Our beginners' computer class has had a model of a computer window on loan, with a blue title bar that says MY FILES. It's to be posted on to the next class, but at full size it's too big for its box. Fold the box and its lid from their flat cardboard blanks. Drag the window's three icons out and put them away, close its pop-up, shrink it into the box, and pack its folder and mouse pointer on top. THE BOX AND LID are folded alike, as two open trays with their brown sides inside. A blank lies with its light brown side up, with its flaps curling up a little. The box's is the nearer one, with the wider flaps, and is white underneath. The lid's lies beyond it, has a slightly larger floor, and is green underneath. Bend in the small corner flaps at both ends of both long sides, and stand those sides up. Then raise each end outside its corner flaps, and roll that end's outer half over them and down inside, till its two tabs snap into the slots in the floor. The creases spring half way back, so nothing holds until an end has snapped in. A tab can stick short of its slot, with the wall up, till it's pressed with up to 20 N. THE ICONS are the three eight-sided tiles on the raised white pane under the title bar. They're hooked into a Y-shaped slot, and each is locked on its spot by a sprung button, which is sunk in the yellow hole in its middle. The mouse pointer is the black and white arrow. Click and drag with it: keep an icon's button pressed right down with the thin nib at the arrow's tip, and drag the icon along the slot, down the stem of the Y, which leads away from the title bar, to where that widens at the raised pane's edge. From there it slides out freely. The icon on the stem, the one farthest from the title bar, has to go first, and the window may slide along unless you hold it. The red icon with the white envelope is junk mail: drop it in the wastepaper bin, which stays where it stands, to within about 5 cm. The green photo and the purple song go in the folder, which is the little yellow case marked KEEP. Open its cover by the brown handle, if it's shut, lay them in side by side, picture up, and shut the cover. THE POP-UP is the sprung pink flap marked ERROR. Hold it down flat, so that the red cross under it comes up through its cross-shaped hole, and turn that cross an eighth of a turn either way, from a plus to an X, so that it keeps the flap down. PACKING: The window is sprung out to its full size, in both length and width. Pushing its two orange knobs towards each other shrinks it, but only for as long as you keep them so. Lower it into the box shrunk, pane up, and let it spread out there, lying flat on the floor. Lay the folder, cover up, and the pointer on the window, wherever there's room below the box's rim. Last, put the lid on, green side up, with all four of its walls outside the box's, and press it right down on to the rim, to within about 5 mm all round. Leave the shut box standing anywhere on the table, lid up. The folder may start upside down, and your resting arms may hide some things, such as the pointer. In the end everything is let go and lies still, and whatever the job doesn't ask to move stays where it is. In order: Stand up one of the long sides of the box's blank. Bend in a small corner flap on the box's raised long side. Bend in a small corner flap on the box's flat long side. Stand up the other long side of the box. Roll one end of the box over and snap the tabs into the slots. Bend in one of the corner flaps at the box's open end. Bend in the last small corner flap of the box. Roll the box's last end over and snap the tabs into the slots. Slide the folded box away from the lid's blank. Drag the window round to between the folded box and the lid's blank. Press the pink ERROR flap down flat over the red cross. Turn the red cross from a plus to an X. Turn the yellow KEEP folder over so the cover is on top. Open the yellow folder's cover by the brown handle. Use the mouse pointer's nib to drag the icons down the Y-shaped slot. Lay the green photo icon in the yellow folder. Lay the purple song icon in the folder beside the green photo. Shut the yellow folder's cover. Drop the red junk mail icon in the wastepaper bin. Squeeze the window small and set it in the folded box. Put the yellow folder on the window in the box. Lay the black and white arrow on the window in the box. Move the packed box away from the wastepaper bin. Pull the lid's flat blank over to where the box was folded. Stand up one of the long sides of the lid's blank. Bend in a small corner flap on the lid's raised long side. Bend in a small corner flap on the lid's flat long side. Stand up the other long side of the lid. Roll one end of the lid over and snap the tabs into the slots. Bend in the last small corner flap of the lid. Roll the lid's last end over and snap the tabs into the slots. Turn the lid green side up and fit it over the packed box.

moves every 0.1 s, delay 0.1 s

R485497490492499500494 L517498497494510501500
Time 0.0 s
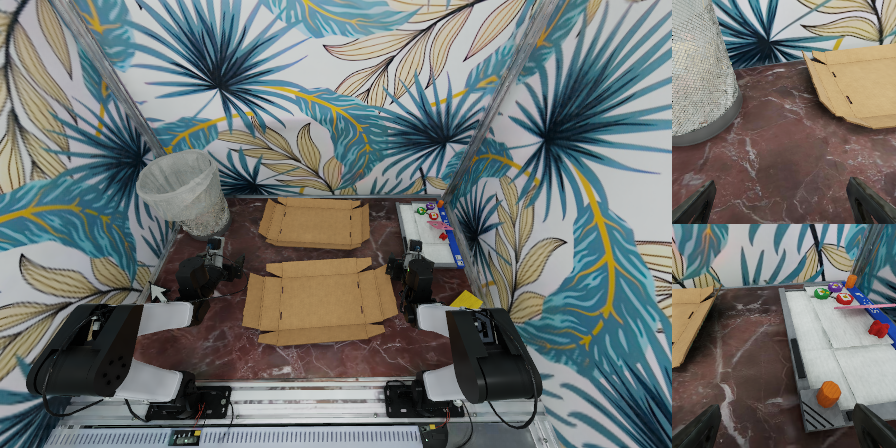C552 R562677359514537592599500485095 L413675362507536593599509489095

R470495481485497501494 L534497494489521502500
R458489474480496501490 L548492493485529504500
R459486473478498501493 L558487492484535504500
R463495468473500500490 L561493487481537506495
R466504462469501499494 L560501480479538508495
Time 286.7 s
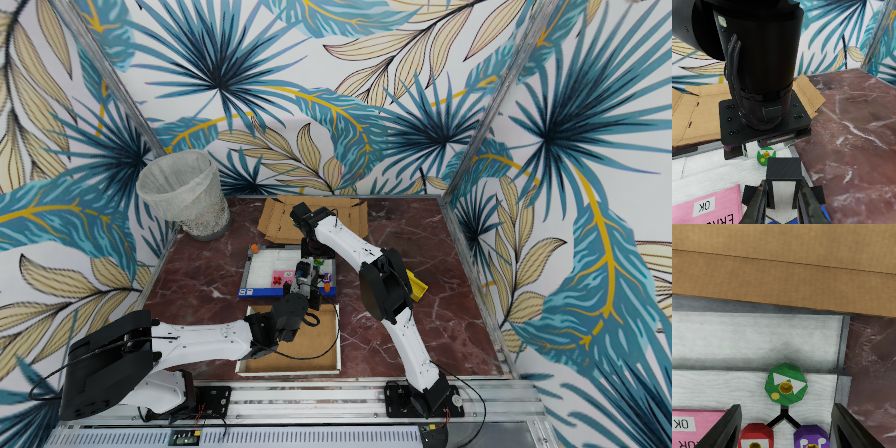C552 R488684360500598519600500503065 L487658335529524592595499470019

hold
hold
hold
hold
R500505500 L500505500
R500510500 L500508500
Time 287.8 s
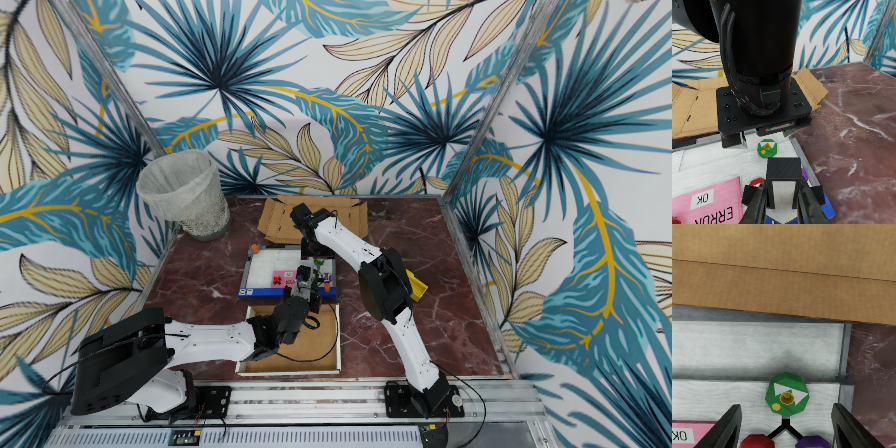C552 R487686362500598521600500502065 L487662335529525592595500470019

R502520498 L500506500
R502518498 L500505500
R502516498 L500502501
R502513497
R503511497
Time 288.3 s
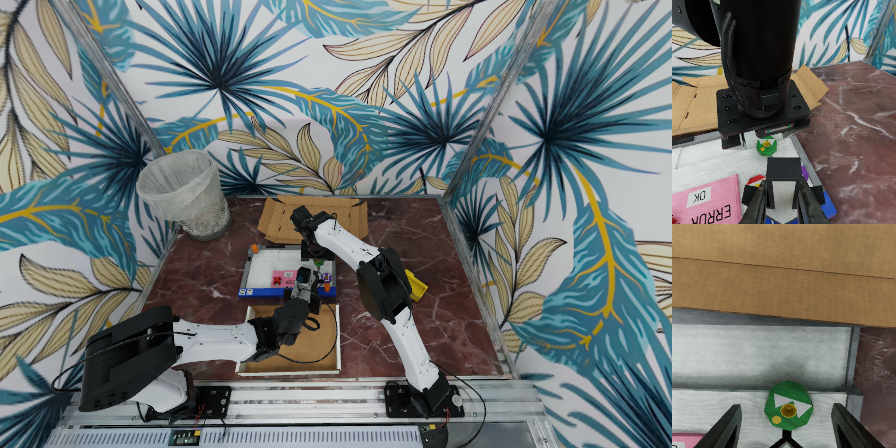C552 R487689362499598521600500502065 L487664335529525592595499470019

R503511496
R503511496
R503511496
R503511496
R504511496
R503509496
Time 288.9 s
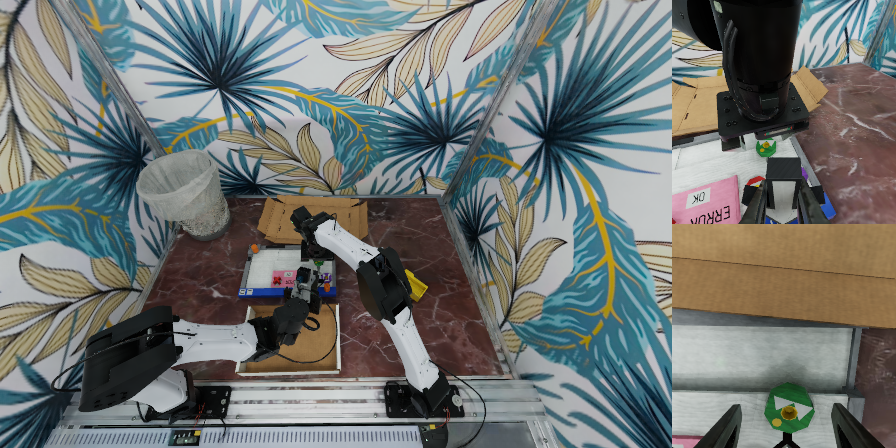C552 R487690362500598521600500502065 L487664335529525592595499470019

R502506498
R501503499
R501503499
R501503499
R501503499
R501503499
R501503499
R501503499
R502503499
R502503499
R501503499
R501503499
R501503499
R501503499
R501503499
R501503499
R501502499
hold
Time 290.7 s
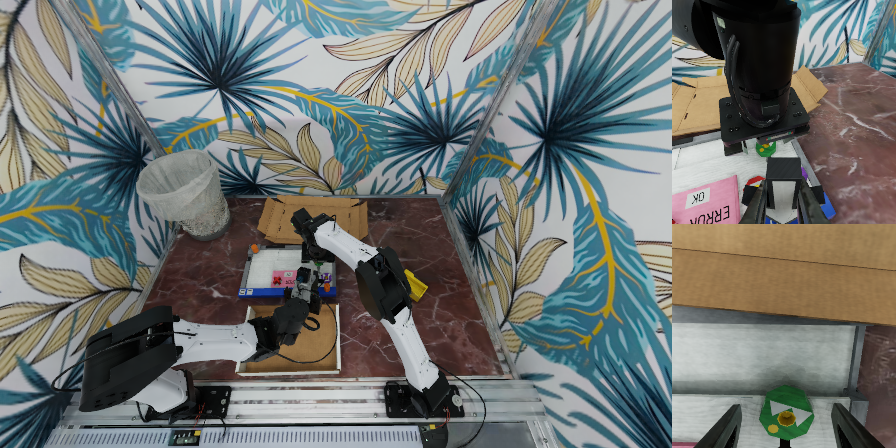C552 R488691361501598520600499502065 L487664335529525592595499470019

R501500499500500500495 L500502499500500501506
R501500500500500500495 L500505499499500502500
R501500500500500500492 L499508499499500503500
R500498501501500500492 L498509499498500504500
R500498500501500500492 L498512498498501505500
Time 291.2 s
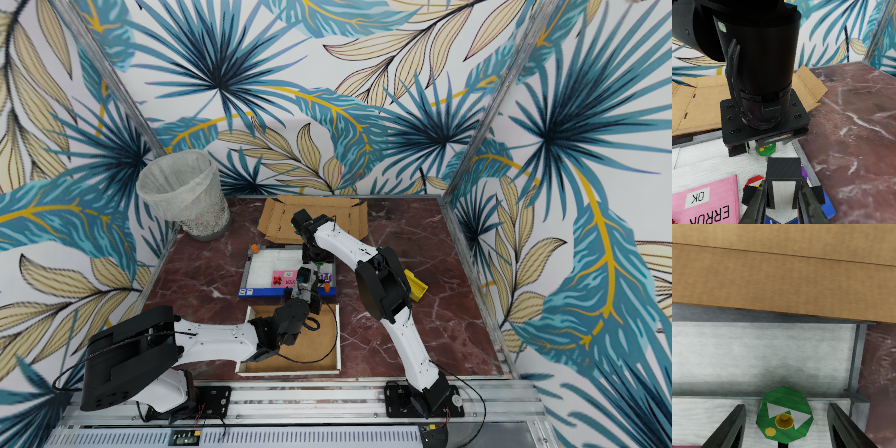C552 R488692361501598520600499502057 L487664335529525592595499470020

R500498500501499500492 L497514498497501506500
R500497500500499500492 L497514498497501506500
R500497499500499500492 L497514498497501506500
R500497505500499500492 L497514497497501506500
R500497511500500500492 L497514497497501506500
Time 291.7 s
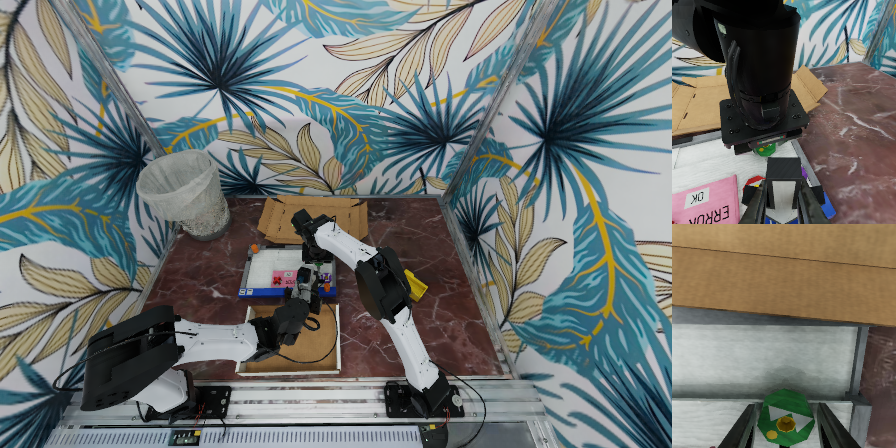C552 R488692362500598520600499502042 L487665335529525592595499470020

R500497517500500500492 L497514497497500506500
R501497521500499500492 L497514497497500506500
R501497520500499499492 L497514498497500506500
R501497518499498499495 L497514498497500506500
R500497511499498499506 L498509498498500504500
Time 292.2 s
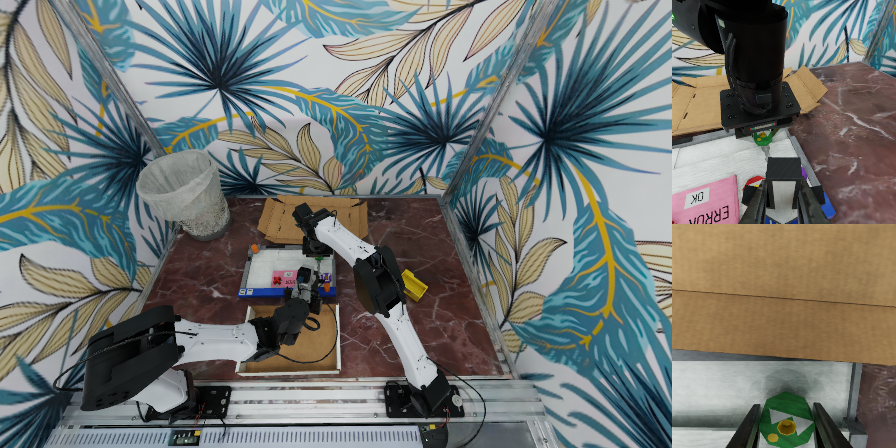C552 R487693369500598521600500500037 L487664335529525592595499470020

R501495503499497499500 L498505499499500503500
R501492498 L499500500499500501500
R499491498 L499496500500500500500
R499484498 L499491500
R499476498 L500486500
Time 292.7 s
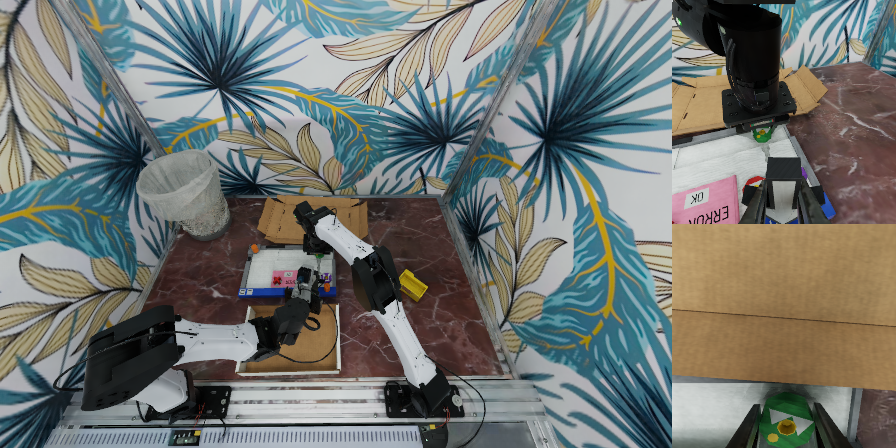C552 R488694371501598520600499500037 L487665335529525592595499470020

R499471499 L500483499
R498471500 L499480499
R499479497 L499479500
R500485496 L499481500
R501489495 L499483500
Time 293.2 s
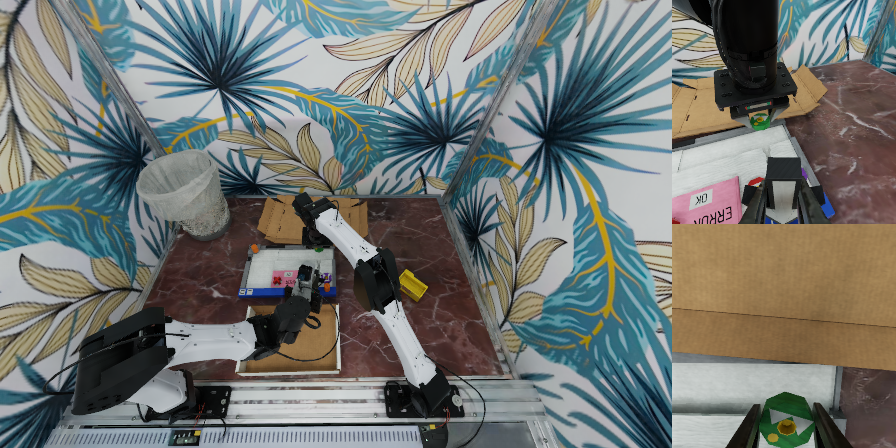C552 R487684372500598522600500501037 L487662335529527592595501470020

R501493496 L499485500
R500493496 L499484500502499497500
R499491498 L499482500502499497500
R498489498 L499481501502499496500
R498488499 L499480500502499496500
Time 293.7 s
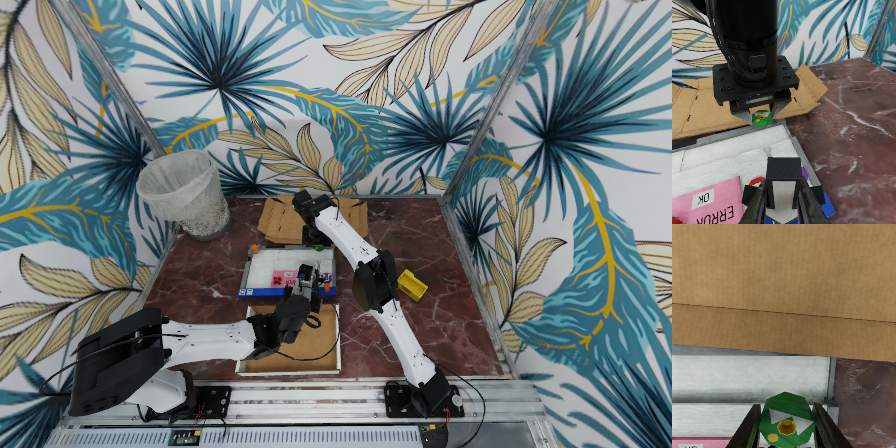C552 R488682371501598520600499501037 L487662335529527592595502470020

R499491498 L499482500502499496500
R500495497 L499483500502499497500
R501499495 L499485500502499497500
R500499496 L499484500502499497500
R500497497 L499484500502499496500
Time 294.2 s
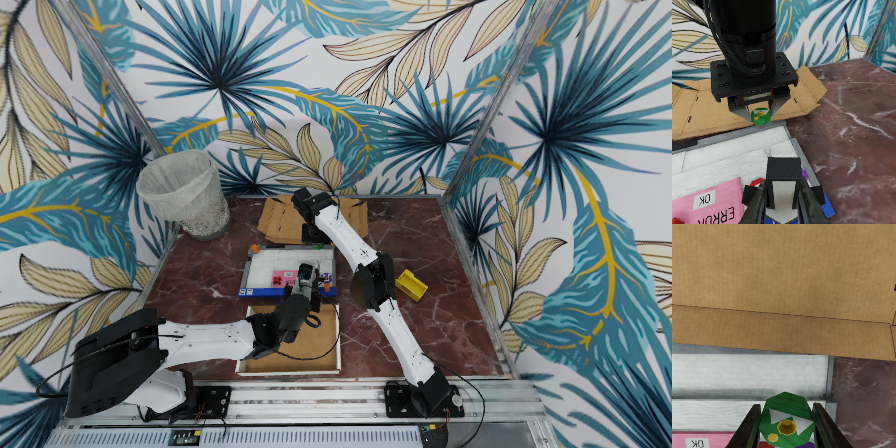C552 R488680371501598521600499501037 L487661335529528592595502470020

R499497498 L499484500502499496500
R499497498 L499484501502499496500
R499496498 L499484501502499496500
R499496499 L499484500502499496500
R498496499 L499484500503499496500
